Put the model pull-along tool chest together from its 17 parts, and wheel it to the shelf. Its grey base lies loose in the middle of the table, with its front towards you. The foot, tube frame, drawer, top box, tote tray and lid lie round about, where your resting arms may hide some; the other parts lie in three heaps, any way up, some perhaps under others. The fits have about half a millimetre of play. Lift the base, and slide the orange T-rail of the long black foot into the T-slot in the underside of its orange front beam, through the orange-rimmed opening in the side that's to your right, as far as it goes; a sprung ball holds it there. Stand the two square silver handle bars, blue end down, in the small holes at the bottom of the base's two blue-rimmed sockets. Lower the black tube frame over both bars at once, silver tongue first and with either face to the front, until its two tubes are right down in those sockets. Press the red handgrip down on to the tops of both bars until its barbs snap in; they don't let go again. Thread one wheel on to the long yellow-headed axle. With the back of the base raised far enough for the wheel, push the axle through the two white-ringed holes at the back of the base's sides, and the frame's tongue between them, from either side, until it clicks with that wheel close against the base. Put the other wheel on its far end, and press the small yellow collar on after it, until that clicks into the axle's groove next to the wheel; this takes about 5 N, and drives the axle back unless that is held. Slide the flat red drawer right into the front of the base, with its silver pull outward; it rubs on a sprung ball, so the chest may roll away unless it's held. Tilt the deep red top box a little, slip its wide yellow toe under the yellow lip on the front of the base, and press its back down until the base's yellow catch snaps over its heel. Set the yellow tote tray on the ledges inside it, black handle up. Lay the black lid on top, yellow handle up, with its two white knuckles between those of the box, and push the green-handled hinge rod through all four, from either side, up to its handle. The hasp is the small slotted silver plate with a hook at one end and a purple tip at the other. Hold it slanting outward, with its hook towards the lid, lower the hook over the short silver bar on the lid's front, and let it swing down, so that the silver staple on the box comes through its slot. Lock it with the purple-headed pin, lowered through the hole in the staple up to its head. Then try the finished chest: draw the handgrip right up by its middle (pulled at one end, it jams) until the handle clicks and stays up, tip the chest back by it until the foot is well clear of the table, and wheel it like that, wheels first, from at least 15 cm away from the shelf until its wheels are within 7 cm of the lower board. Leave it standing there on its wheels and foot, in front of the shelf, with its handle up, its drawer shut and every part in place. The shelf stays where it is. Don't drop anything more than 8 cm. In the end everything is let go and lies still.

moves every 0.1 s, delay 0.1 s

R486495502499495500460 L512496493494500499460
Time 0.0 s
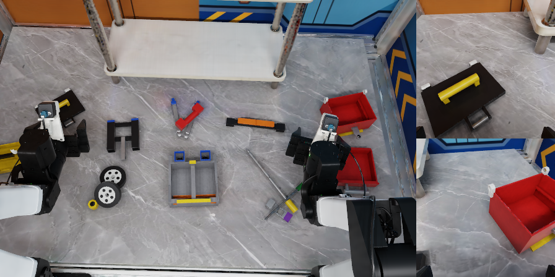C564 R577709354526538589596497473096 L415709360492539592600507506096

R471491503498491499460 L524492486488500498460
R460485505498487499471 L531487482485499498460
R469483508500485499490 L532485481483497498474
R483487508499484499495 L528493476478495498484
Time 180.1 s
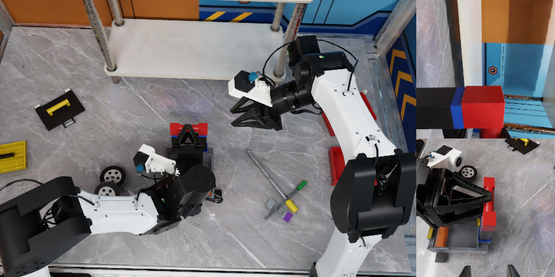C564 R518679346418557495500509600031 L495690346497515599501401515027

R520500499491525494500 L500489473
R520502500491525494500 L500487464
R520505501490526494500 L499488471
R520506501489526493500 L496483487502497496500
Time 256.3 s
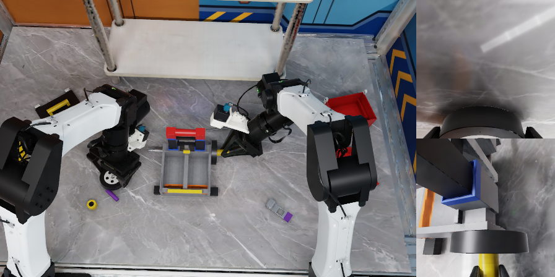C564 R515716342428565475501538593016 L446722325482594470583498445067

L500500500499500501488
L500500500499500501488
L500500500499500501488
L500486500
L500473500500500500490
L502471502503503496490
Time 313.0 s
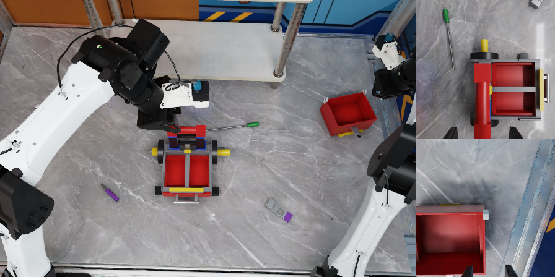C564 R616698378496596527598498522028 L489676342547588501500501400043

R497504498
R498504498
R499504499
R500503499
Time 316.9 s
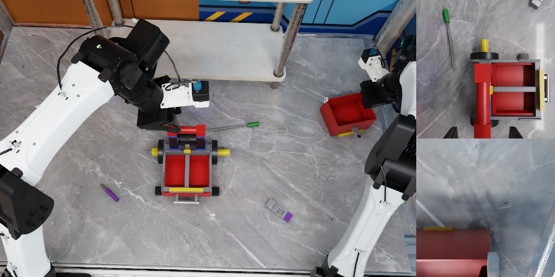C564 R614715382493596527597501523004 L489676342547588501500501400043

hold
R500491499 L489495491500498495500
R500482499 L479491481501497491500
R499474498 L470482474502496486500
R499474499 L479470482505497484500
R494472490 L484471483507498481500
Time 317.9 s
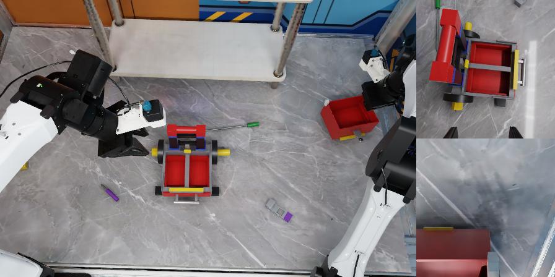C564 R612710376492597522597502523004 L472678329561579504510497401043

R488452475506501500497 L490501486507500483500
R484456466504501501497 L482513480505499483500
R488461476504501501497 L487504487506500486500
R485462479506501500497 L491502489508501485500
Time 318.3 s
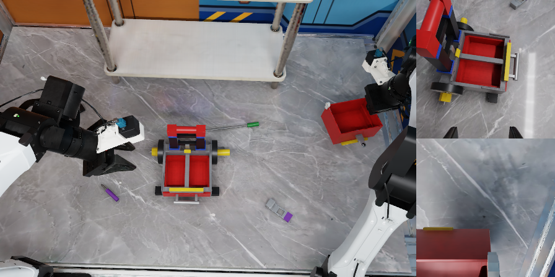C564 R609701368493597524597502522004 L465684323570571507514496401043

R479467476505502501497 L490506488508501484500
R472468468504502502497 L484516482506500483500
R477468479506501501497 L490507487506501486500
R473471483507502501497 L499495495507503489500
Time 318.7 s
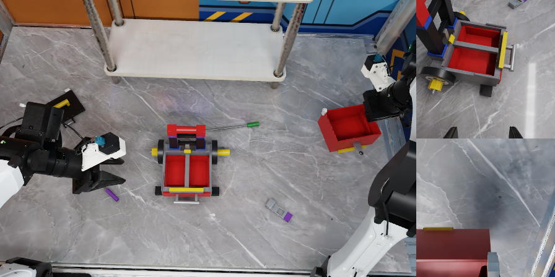C564 R603695360493597524598502521004 L459691318577563511518495402043

R468478484507503501497 L505486500508504492500
R460484480506503502497 L505487500507503494500
R469483487507503501497 L503489499505502495500
R472481489508504501497 L503490498503502496500
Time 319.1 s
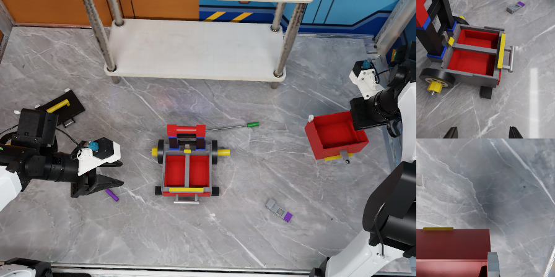C564 R592692353492596525598503520004 L459691318580559512516498401043

R471483490508505501497 L502491498503502496500
R463486485507505501497 L502493498502501497500
R470486489507504501497 L501495499
R471485490508505501497 L501498499
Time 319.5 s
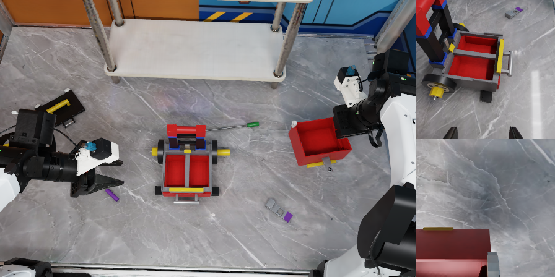C564 R582691348492596528598503518004 L459689317582556513515500401043

R471486490508506501497
R466488486508506501497
R472486490507504501497
R473486490508505501497
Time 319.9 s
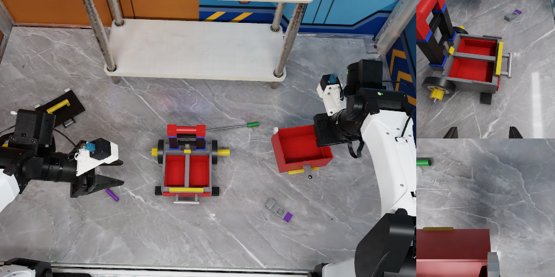C564 R571691343492595530599503517004 L460689317582556513515501401043

R471487490508506501497
R465490485507507502497
R472488490507506502497
R474487491508507502497
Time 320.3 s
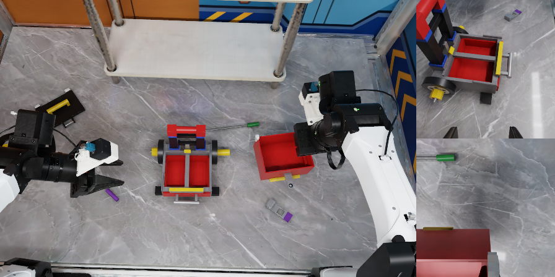C564 R560691338492594532599503515004 L460689317582556513515501401043

R472488490508507502497
R465489486508507502497
R473488491507506503497
R475488492508508503497
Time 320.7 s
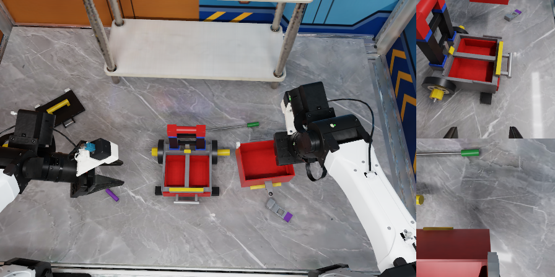C564 R549691332493594535599503514004 L460689317582556513515501401043

R473489491508508503497
R465489487508508503497
R473488491507507504497
R475488493508508504497
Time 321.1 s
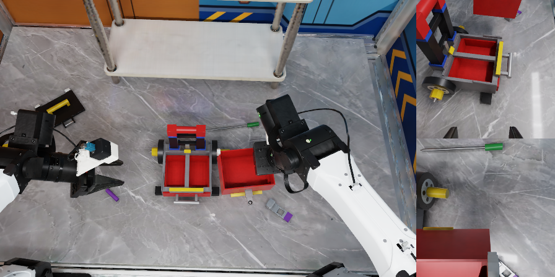C564 R538691327493593537599503512004 L460689317582556513515500401043

R473489492508509503497
R466489489508508503497
R473489493507507504497
R474493503507509504497
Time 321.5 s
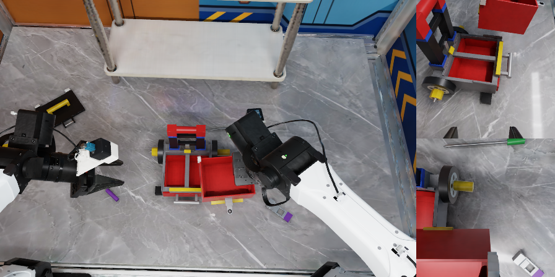C564 R528690322493592539599503510004 L460689317582556513515500401043

R469495510507509504497
R461495513508508504497
R466490513509506505497
R473488520509506506497
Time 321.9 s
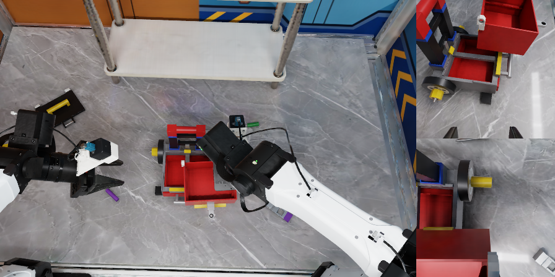C564 R519694321496592540600502505004 L460689317582556513515500401043

R480487524509506505497
R480489526508505505497
R482490524508504504497
R484489520507503504497
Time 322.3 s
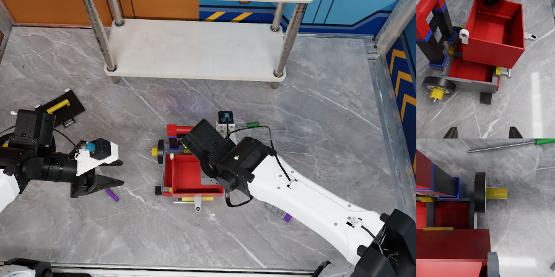C564 R514696325497591542600503502004 L460689317582556513515500401043

R486487518507502504497
R487487517507502505497
R487487517507502504497
R487488517507502504497
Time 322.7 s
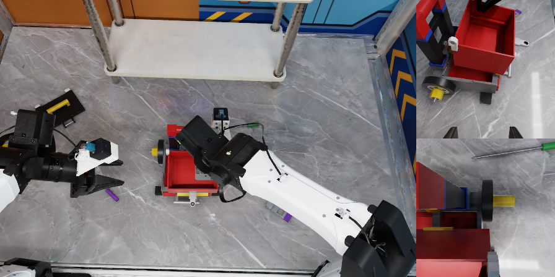C564 R511697328497590543600503501004 L460689317582556513515500401043

R487489518506502504497
R489490515506502504497
R491490514506502503497
R492490513506502503497
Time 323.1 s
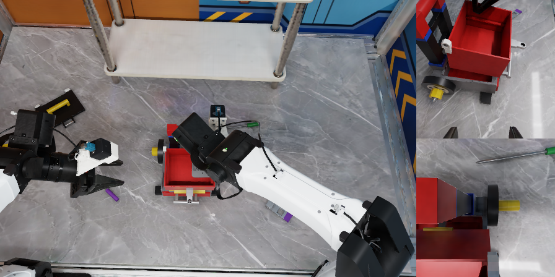C564 R510696329496590543600504501004 L460689317582556513515500401043

R492490512506502503497
R493490512506502503497
R493490512506502503497
R494491511506501503497
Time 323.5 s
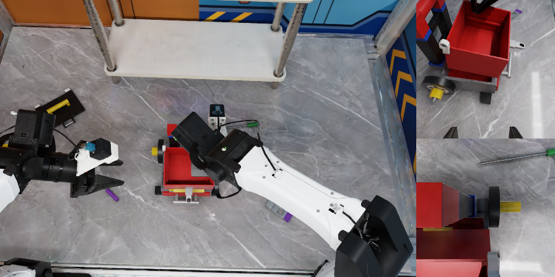C564 R509696330496590544600504500004 L460689317582556513515500401043

R496492508504501502497
R499493503
R500495500
R501498498
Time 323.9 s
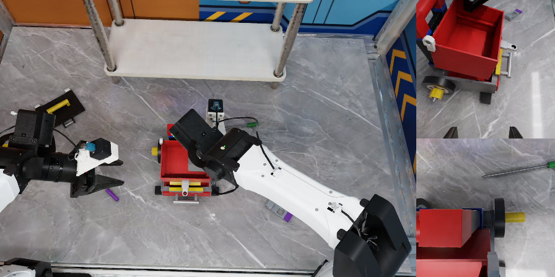C564 R507694333495587548600506499004 L460689317582556513515500401043

R502500497
R502500497
R502500497
R502500497
R501500498
R501499498
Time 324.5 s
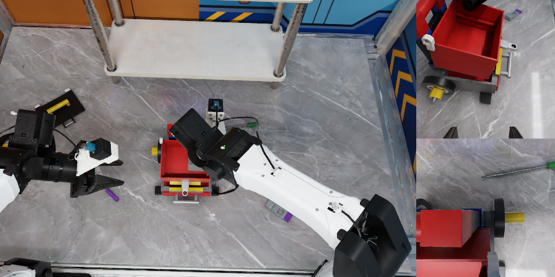C564 R507694333495588548600506499004 L460689317582556513515500401043

hold
hold
hold
hold
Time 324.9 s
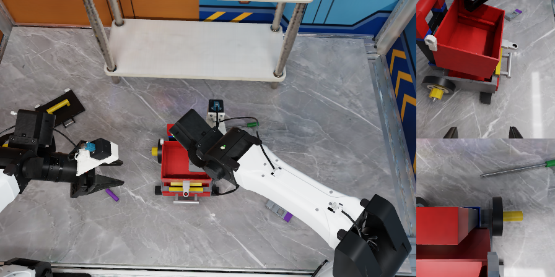C564 R508695332496588548600505499004 L460689317582556513515500401043

R499502500500500502497
R499506499
R499509499
R500512498
R502510499
R503507500500501502497
R505503500
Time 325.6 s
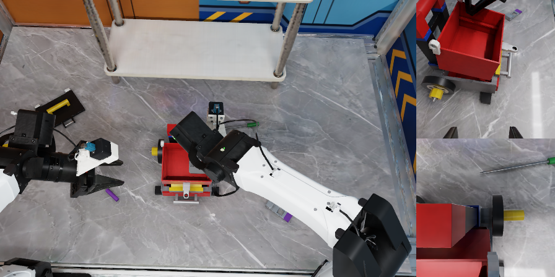C564 R508697332496588547600505499004 L460689317582556513515500401043

R506503500
R504503499501500499497
R502504499500500497497
R500505499500500495497
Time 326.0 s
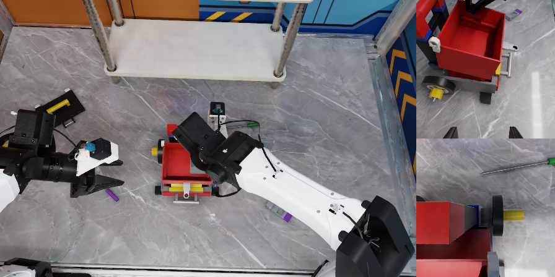C564 R508696332495588548600507499004 L460689317582556513515500401043

R500505499500500494497
R499505497500500494497
R500507494499501495497
R502508495499501496497
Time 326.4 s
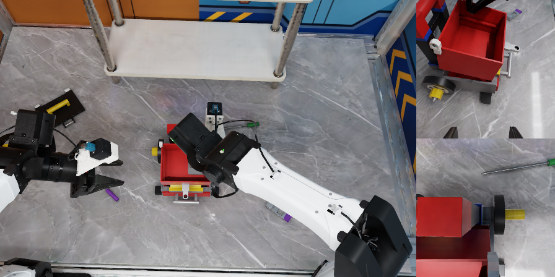C564 R507695331496588548600505500004 L460689317582556513515500401043

R503507495498502497497
R503507493498501497497
R502507493498501497497
R502507494498501497497
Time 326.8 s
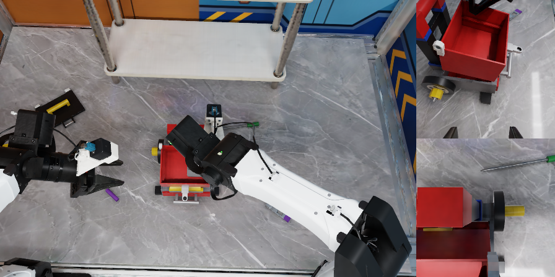C564 R507695330497588548600504499004 L460689317582556513515500401043

R503507495498501497497
R503507496498500497497
R502507498
R502506498
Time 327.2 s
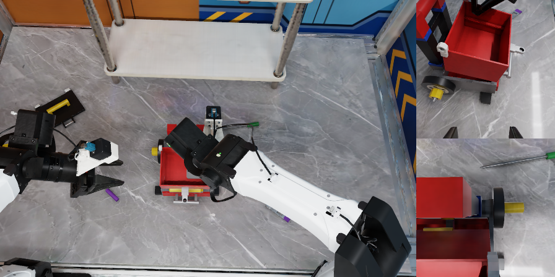C564 R507696329498588547600503499004 L460689317582556513515500401043

R502506499
R502506499
R502506499
R502505499
R502505499
R502505499
R502505499
R502505499
R502505499
R501504503500501498497
R501504507502501498497
R501504509
R502503510
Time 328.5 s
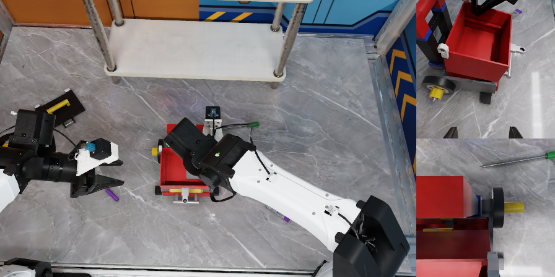C564 R507696329498588547600502499004 L460689317582556513515500401043

R502502511
R501502512
R501497511501501503497
R502493510501502507497
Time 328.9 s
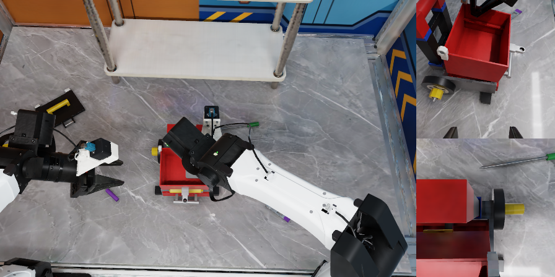C564 R507696330499588547600501500004 L460689317582556513515500401043

R502492509502502507497
R501492509503501506497
R500491508504501505497
R500491507504501505497
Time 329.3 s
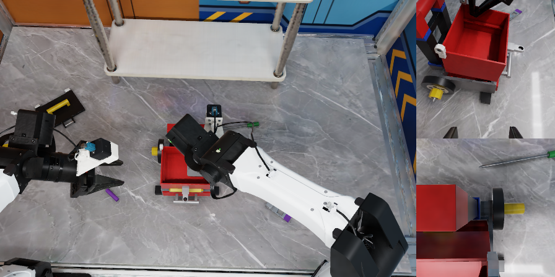C564 R508697330498589545600503498004 L460689317582556513515500401043

R500491507504501504497
R500491507504501504497
R500491507503501504497
R499492506503500503497
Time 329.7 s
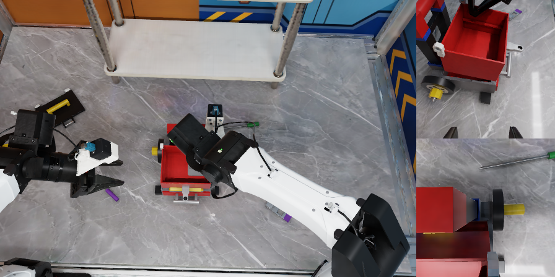C564 R508697331497589546600505498004 L460689317582556513515500401043

R499492503502500502497
R498493499
R499494498
R499496498
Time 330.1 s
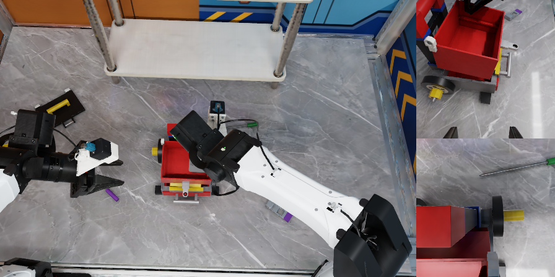C564 R508696333495588548600507497004 L460689317582556513515500401043

R500498499
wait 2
R499499499503499500497
R497499500505499500497
R497499500505499500497
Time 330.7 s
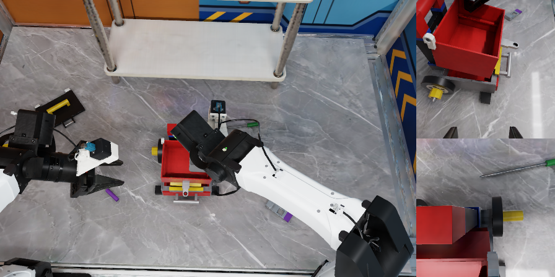C564 R508695333495587549600507497004 L460689317582556513515500401043

R497501500504499500497
R498502500
R499503500
R498502499
